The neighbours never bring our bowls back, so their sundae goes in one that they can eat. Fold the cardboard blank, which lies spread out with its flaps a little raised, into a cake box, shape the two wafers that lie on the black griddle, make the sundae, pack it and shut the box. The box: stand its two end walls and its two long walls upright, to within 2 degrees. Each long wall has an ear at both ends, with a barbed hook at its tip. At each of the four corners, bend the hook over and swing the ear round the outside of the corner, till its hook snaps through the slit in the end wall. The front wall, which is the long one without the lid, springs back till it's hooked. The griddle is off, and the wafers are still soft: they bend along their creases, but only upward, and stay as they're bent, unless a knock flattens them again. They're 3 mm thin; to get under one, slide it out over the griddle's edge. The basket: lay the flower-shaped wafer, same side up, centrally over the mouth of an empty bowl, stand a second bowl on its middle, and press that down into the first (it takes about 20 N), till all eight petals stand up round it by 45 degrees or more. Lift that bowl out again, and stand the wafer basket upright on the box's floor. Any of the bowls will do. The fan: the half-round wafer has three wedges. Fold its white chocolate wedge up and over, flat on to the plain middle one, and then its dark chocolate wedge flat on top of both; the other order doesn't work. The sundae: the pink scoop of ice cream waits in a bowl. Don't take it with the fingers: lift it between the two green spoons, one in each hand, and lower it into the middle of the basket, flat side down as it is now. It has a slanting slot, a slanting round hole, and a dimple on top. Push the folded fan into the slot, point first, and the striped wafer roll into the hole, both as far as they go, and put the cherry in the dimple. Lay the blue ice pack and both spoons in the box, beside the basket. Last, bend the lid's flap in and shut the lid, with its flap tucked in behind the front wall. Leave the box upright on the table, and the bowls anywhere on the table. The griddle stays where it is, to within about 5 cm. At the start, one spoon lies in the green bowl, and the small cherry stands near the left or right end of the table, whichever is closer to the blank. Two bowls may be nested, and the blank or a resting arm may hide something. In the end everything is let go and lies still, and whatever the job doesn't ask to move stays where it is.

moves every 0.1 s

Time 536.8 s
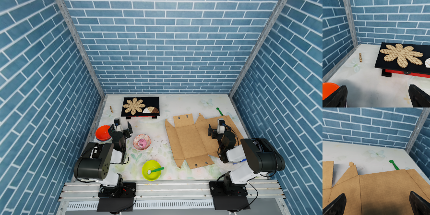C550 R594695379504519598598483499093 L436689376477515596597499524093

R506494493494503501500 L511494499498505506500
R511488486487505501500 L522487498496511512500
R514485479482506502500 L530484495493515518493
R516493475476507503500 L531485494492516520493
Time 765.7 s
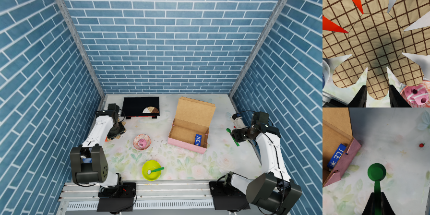C550 R605680349485587546596502528010 L434692353490599512580501561034

L484494460502487503490
L485494464502487503490
L485496464501488503490
L487497470500490503490
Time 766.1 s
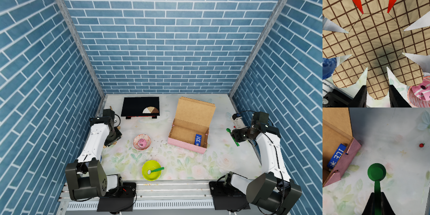C550 R605680349485587546596502528010 L430691343488599512572500569034

L489498474500492503490
L491498477501493503490
L492498479501494503490
L492498481501495503490
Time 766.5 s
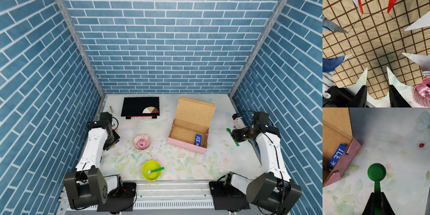C550 R605680349485587546596502528010 L429690338487599512568500573034

L492498483501495503490
L492499483501495503490
L493499483501495503490
L493499484501496503490
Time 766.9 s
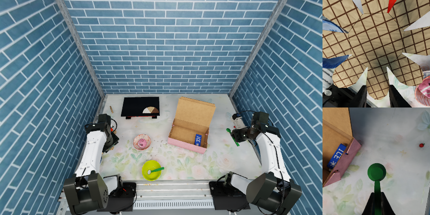C550 R605680349485587546596502528010 L428690335487598512566500575034

L493499487501497502490
L494500490501497502490
L495500492501498502490
L496501493
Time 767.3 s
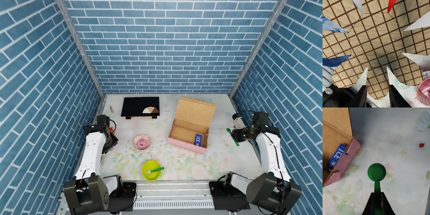C550 R605680349485587546596502528010 L428690334487598512564500577034

L496500493
L496500493
L496500494
L496500494
L496500494
L496500494
L496500494
L497500495
L497500497
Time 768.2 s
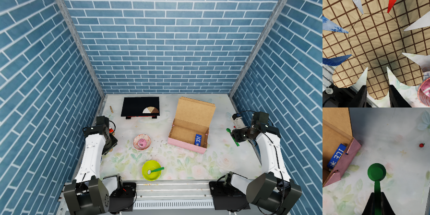C550 R605680349485587546596502528010 L427690332486598512563499577034

L498500499
L498500499
hold
hold
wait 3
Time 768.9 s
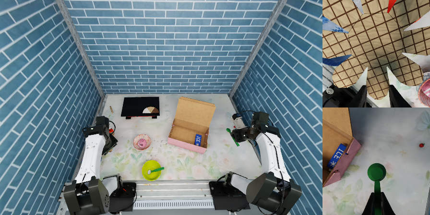C550 R605680349485587546596502528010 L427690332485598512563500578034

hold
hold
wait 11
L492503490499501500490
L484506480
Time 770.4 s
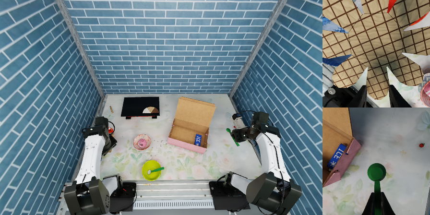C550 R605680349485587546596502528010 L425691330484598511562501578034

L479508472499501499490
L480508471499503498490
L481508473499506497490
L481509475499507496490
